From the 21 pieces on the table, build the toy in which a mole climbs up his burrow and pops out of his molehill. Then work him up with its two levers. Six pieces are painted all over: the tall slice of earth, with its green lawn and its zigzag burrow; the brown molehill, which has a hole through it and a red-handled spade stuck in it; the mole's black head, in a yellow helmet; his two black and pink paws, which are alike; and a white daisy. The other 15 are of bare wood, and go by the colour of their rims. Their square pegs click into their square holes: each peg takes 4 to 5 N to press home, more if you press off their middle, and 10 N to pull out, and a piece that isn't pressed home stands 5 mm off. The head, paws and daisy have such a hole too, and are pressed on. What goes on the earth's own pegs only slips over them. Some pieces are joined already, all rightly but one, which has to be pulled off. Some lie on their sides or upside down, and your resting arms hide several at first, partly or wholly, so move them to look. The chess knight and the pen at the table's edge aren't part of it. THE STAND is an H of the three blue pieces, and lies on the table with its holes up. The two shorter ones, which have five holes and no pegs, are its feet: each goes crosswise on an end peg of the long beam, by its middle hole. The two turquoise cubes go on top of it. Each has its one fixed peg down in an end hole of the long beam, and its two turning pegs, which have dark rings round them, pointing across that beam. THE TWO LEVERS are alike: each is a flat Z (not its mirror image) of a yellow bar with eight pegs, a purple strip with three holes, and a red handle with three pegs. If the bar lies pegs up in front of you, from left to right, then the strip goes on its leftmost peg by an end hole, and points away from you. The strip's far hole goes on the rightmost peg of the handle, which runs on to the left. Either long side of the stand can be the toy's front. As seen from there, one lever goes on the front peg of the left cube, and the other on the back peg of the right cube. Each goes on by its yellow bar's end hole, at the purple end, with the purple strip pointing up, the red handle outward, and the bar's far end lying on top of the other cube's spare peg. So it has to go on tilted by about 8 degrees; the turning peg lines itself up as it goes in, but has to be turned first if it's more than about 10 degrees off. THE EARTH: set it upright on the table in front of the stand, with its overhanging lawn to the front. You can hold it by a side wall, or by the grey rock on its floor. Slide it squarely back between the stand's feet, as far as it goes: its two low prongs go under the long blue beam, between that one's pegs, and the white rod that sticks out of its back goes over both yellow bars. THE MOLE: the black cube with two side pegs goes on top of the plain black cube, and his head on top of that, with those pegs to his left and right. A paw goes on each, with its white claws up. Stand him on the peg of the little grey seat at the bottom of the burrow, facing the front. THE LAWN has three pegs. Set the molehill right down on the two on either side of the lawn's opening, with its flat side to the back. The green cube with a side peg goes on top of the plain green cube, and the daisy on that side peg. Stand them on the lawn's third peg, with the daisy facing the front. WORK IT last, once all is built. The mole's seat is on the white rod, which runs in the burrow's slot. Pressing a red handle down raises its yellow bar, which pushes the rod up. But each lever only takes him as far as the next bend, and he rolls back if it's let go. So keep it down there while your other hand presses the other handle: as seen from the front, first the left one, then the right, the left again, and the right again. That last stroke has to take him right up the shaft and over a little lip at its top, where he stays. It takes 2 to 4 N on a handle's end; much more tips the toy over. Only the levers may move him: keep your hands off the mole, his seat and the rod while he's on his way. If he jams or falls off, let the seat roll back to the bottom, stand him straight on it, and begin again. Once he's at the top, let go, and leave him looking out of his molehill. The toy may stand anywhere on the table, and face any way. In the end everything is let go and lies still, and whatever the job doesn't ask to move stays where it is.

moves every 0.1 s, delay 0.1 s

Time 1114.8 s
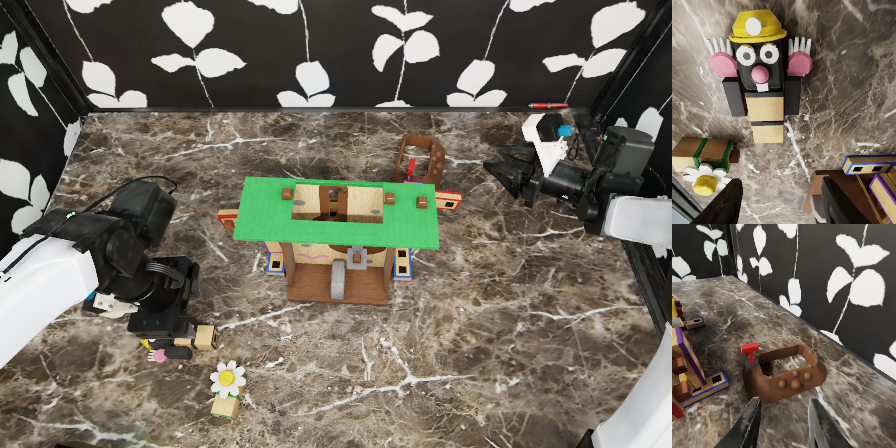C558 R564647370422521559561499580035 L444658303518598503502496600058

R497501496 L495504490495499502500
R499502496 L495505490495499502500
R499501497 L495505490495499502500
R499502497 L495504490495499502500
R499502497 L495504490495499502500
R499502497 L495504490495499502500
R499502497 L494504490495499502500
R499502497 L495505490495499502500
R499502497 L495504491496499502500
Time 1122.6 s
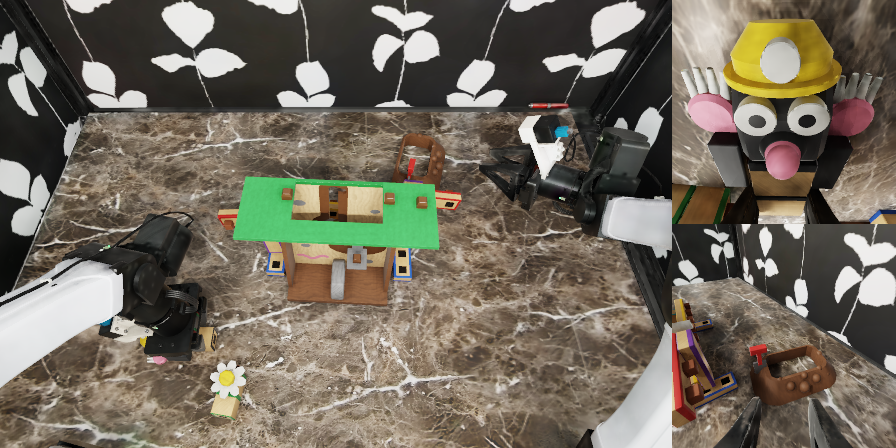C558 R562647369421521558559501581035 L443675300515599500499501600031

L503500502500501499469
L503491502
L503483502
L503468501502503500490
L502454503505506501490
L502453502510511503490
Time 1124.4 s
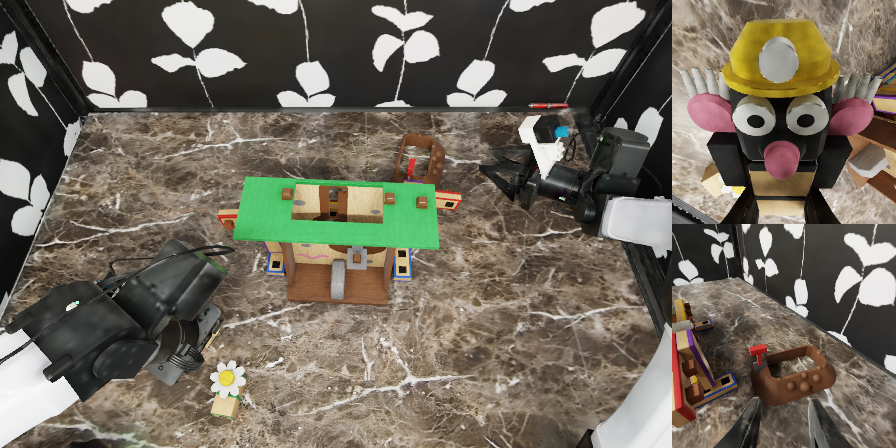C558 R562647369421521558559501581035 L452649294502593536556469577031

L516484504522515511490
L520484505523514510490
L522483507524513509490
L525484507525511508490
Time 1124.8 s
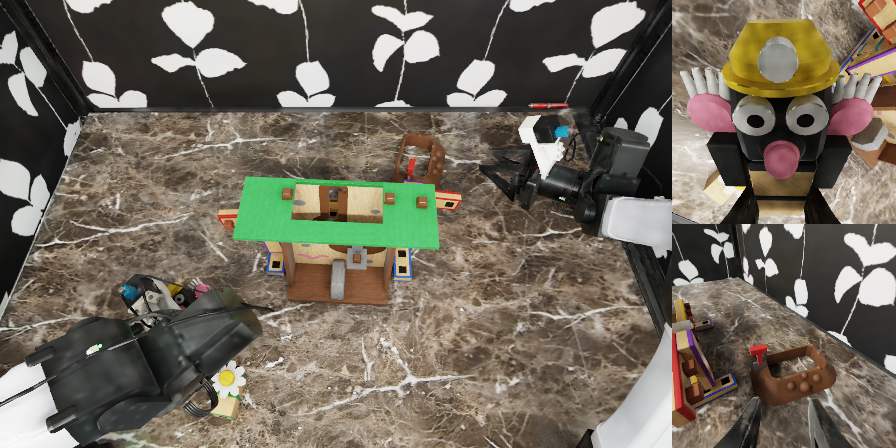C558 R562647369421521558559501581035 L458648291501586550575466557031

L526486507525510508490
L529486507526510508490
L531486507527509507490
L533486508527509506490
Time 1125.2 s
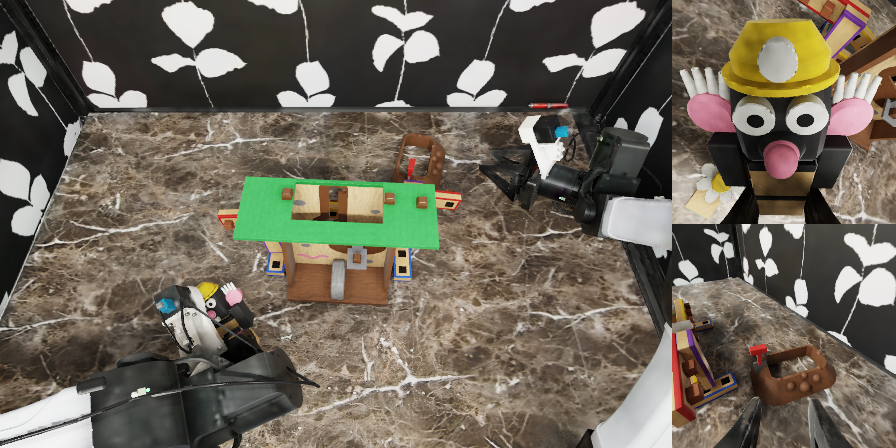C558 R562647369421521558559501581035 L467647290501575566587466537031

L535486508528508506490
L537486509528508506490
L540486509529508506490
L541487511529508506490
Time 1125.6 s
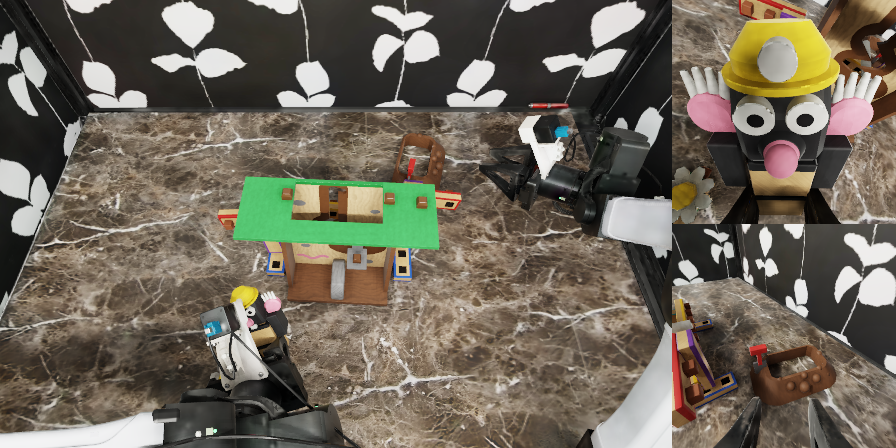C558 R562647369421521558559501581035 L477648289504560580594470518031

L543487513529507506490
L540487515528506505490
L537486515526505504490
L531484515523503502490
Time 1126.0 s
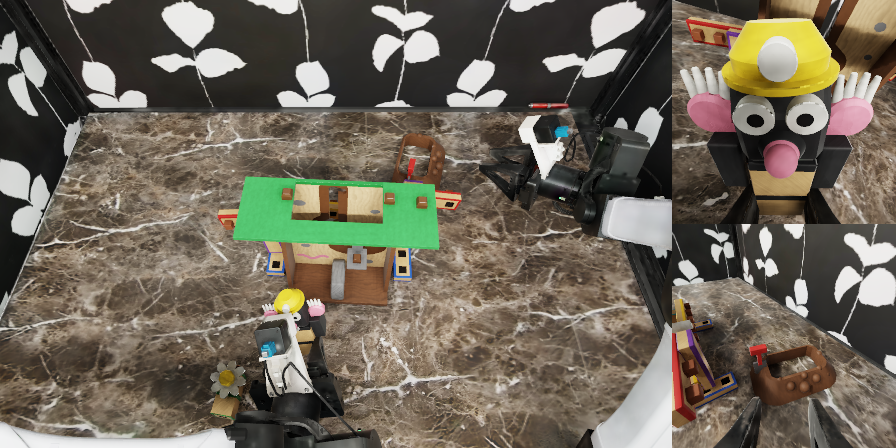C558 R562647369421521558559501581035 L489650292507541591597477503031

L528483515521502500490
L525483516519500500490
L522484518517499500490
L519484522516498499490
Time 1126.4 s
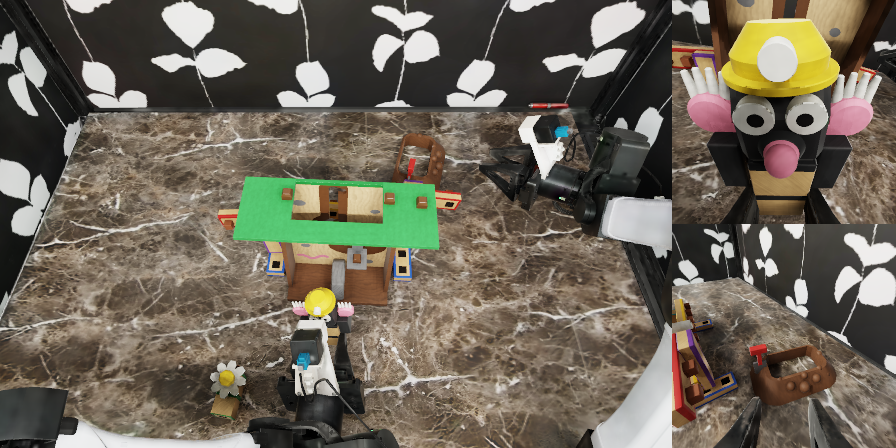C558 R562647369421521558559501581035 L497651295511527596598484493031

L516484525515497498490
L513483527514497497490
L512481527513497496490
L509480529511497495490
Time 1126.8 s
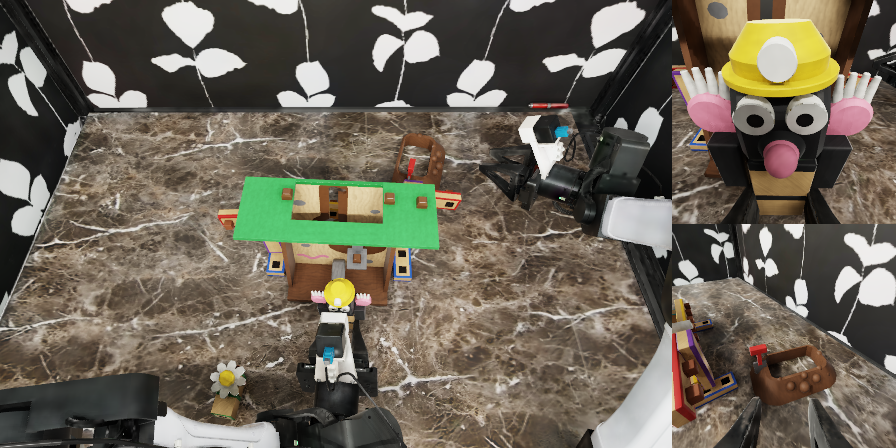C558 R562647369421521558559501581035 L501653302510516598599490492031

L507481528509498494490
L507482526507499493490
L509483518505501493490
L511484515504502493490
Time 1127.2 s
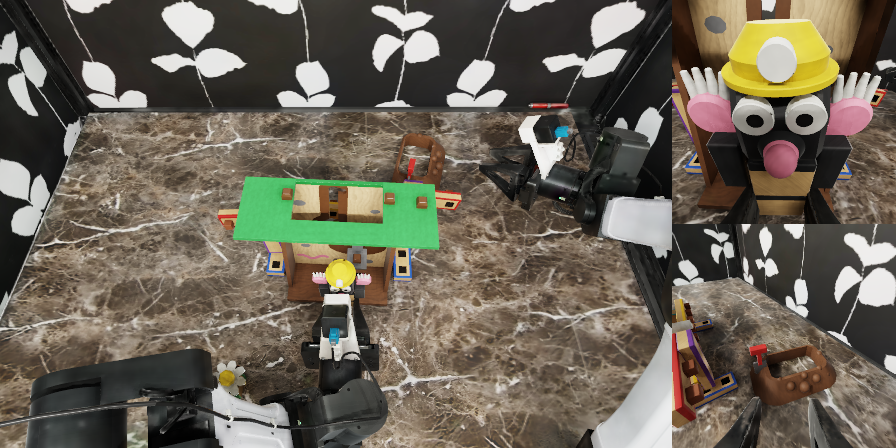C558 R562647369421521558559501581035 L501652309506510599600492495031

L511485514503502493490
L510487515503502493490
L509489514503502494490
L509490513502502494490
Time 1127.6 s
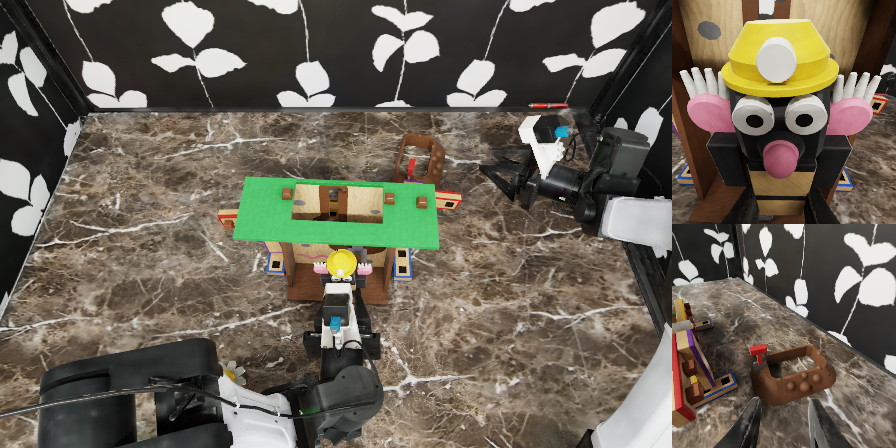C558 R562647369421521558559501581035 L501651313506509599599491495031

L510490513502502494490
L510489514502502494490
L509490511502502494490
L508491508502502495490
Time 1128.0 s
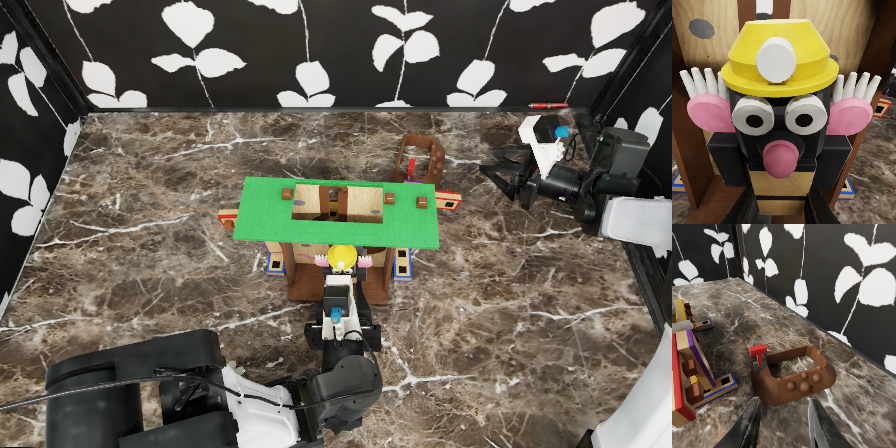C558 R562647369421521558559501581035 L502652315506509599599490495031

L508490505503502495490
L508490505503502495490
L507489505503501494490
L507488505503501494490
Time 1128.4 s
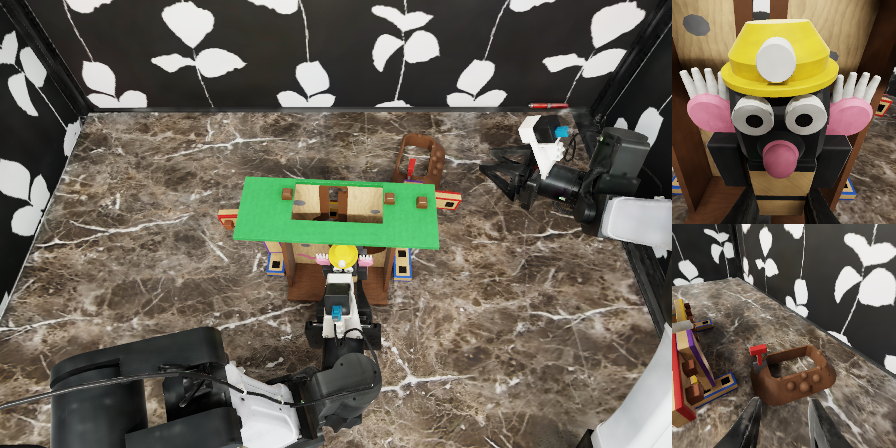C558 R562647369421521558559501581035 L502652316507509599599491494031

L507488505503501494490
L507488505503501494490
L507488505502501494490
L507488505502501494490
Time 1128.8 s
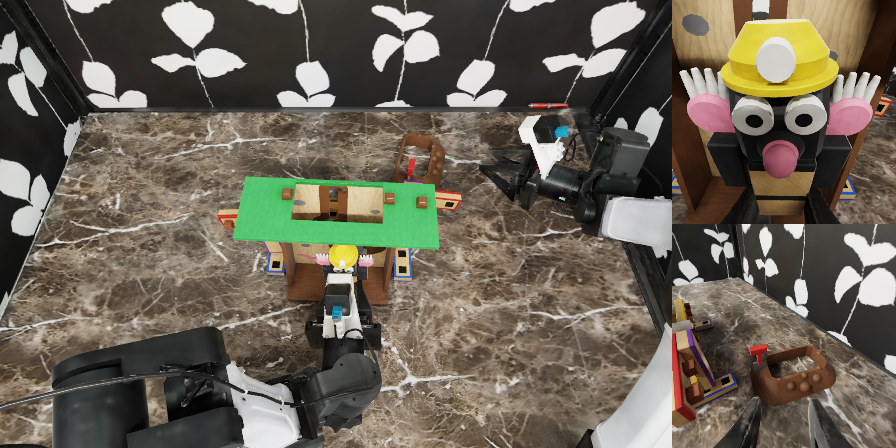C558 R562647369421521558559501581035 L502652316507509599599491494031

L507488505502501494490
L507488505502501494490
L507488505502501494490
L508486510503501494490
L510485515503501493490
L510485515503501493490
L510486515502501494490
L510488514502501495490
L510489515502501495490
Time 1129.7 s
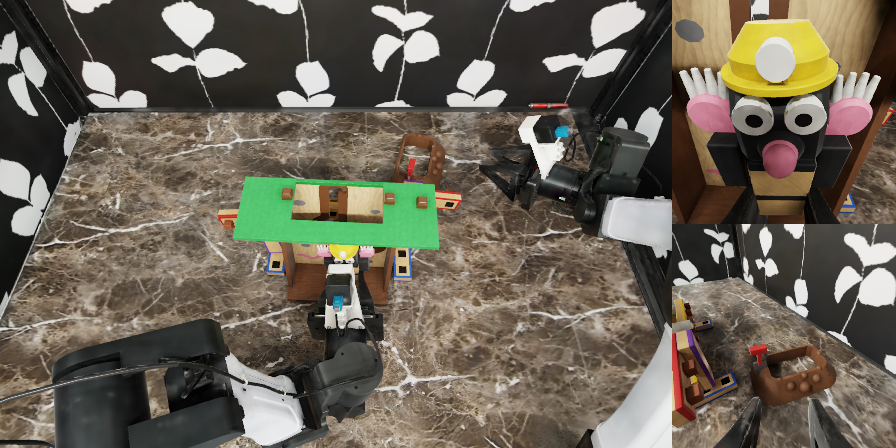C558 R562647369421521558559501581035 L503651319506508599599489495031

L508490512502501495490
L507493511502501496490
L506495511502502496490
L507495513502502496490
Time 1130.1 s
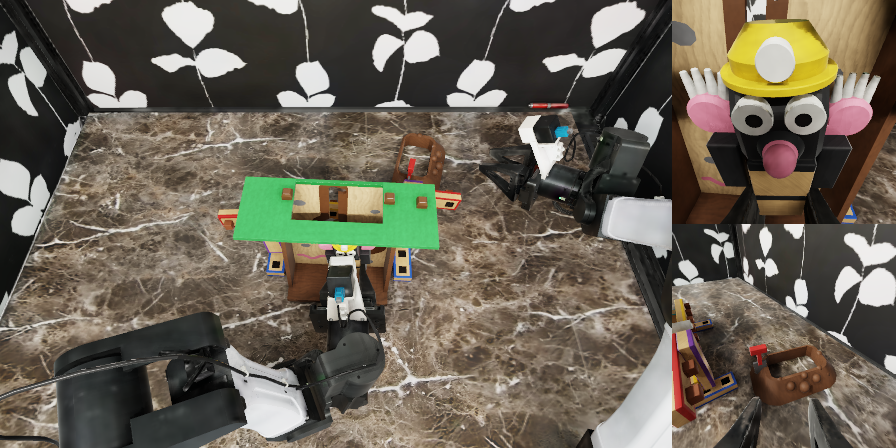C558 R562647369421521558559501581035 L503651321505508600599488496031

L506493513502502496490
L507490511503502495490
L508489508503502495490
L508489507503502495490
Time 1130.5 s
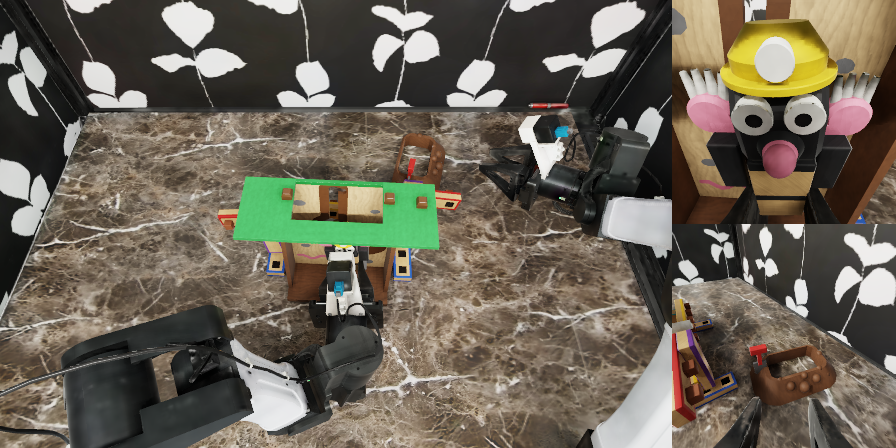C558 R562647369421521558559501581035 L503652324505509599599489496031

L508488506503501494490
L507488506503501494490
L507488506503501495490
L506489506503501495490
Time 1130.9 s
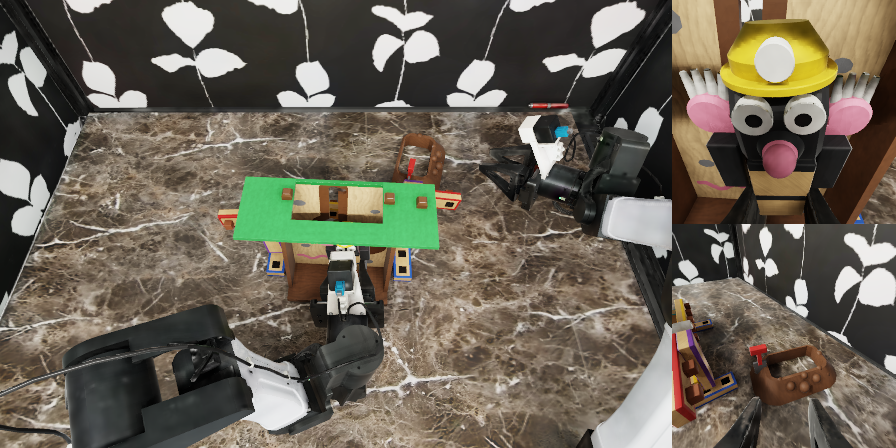C558 R562647369421521558559501581035 L503652324506509599599489495031

L506489506503501495490
L506489506503501495490
L506489506503501495490
L506488506503501495490
L506489505503501495490
L504492503502501496490
L503494501502501497490
